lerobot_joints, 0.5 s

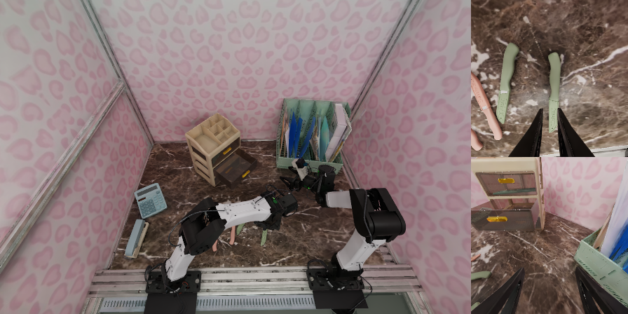R joints 2 101 39 39 -44 -15, 414 -179 118, 65 71 -27, 73 -68 -2, 75. L joints -64 119 91 -56 -10 -48, 205 -60 53, 20 -2 -98, -27 -96 -4, 23. Camera -119 63 884, 64 0 -77, -1 -100 -1
{"right_j1.pos": 1.7, "right_j2.pos": 100.7, "right_j3.pos": 38.8, "right_j4.pos": 39.5, "right_j5.pos": -43.8, "right_j6.pos": -15.1, "right_grip.pos": 79, "left_j1.pos": -64.4, "left_j2.pos": 118.6, "left_j3.pos": 90.7, "left_j4.pos": -55.8, "left_j5.pos": -10.2, "left_j6.pos": -48.2, "left_grip.pos": 24}

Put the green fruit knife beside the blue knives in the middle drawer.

{"right_j1.pos": 1.7, "right_j2.pos": 100.7, "right_j3.pos": 38.8, "right_j4.pos": 39.5, "right_j5.pos": -43.8, "right_j6.pos": -15.1, "right_grip.pos": 79, "left_j1.pos": -64.4, "left_j2.pos": 117.8, "left_j3.pos": 91.5, "left_j4.pos": -55.3, "left_j5.pos": -10.3, "left_j6.pos": -47.9, "left_grip.pos": 24}
